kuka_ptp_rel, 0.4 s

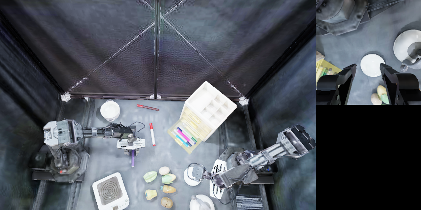R joints 26 -23 32 -3 89 43, -82 -284 193, 11 -10 -99, -96 26 -13, 42. L joints 20 16 27 -19 51 -63, 57 123 16, -26 -3 -97, -7 100 -1, 28. Camera -171 4 1134, 44 -2 -90, 2 -100 3

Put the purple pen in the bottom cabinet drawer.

R: GRIP(42.0)
L: PTP_REL {A1 0.21, A2 -1.35, A3 -0.86, A4 0.77, A5 1.92, A6 -0.80}
L: GRIP(0.0)
